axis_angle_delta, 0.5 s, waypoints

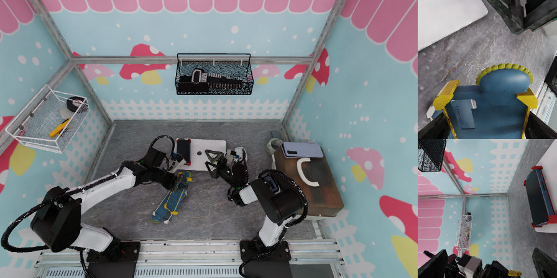R 353 -72 172, 70 72 0, 0 0 -100, 99. L 252 47 125, 10 -66 -74, -63 -62 47, 80. Camera -115 -71 896, 63 -1 -78, -1 -100 1

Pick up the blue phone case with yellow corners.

right position: 0.0 0.0 0.0; rotation: 0.45 -0.89 0.00 0.1; gripper: 10.0
left position: 8.6 -4.1 4.5; rotation: -0.79 0.43 0.44 47.2; gripper: 7.3
